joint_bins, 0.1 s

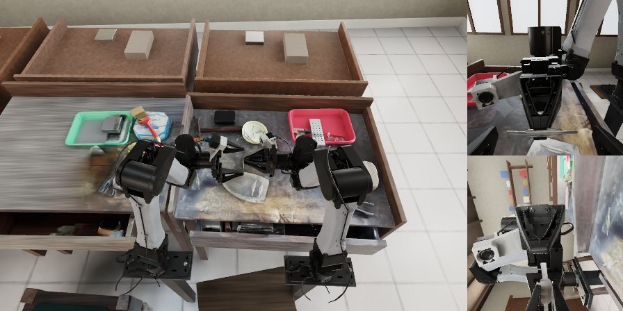R joints 11 109 36 70 -79 91, 304 -20 157, -1 100 -1, -6 -1 -100, 12. L joints -15 109 36 73 75 -1, 299 4 162, 0 -100 0, -100 0 2, 94. Camera -194 4 917, 56 2 -83, 4 -100 0

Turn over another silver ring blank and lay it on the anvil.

128 128 128 128 128 128 0 128 128 128 128 128 128 255
